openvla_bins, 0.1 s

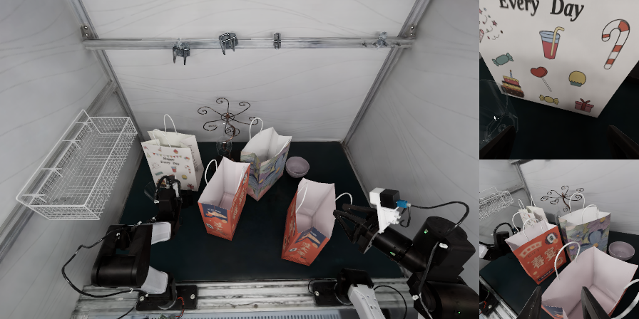R 263 132 543, -60 -44 67, 80 -28 53, 39. L -269 138 930, -12 -39 91, 99 -10 9, 94. Camera 890, 1 -65 -76

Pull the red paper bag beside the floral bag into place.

125 133 137 128 128 121 102 128 128 128 128 128 128 255
